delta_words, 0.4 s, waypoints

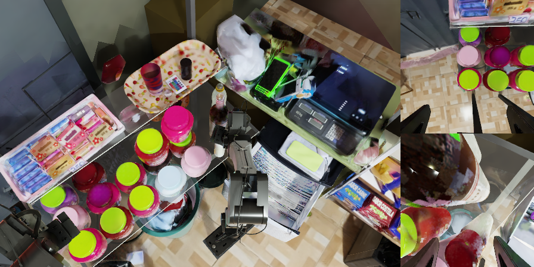R 85 1060 527, -20 83 52, 93 33 -18, 67. L -390 825 124, -32 87 37, 76 1 65, 92. Camera 1231, 0 89 45, 100 0 0

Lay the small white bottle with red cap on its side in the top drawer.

R left 3 down 14 near 5 tipaway 20 ccw 19 tipright 7 open 3 L right 0 tipaway 0
